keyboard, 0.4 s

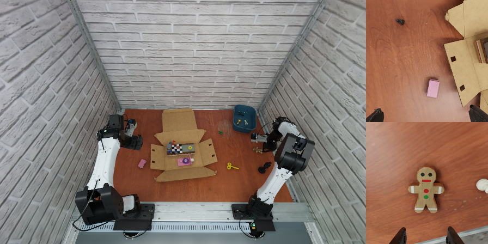R 541 848 475, 1 100 0, 40 0 92, 44. L -263 699 418, 7 91 41, 98 0 -17, 85. Camera 901, 1 78 63, 100 -1 0

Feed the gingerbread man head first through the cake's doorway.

R> f38 s2 L> x1
